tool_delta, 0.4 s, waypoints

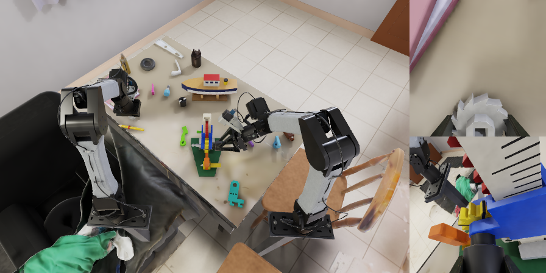R 53 766 438, -89 41 -19, 2 46 89, 36. L -320 842 639, 2 97 26, 100 0 -9, 49. Camera 857, 0 85 53, 100 1 0

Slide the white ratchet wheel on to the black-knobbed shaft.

R499500500500500500464 L514517469493506494458
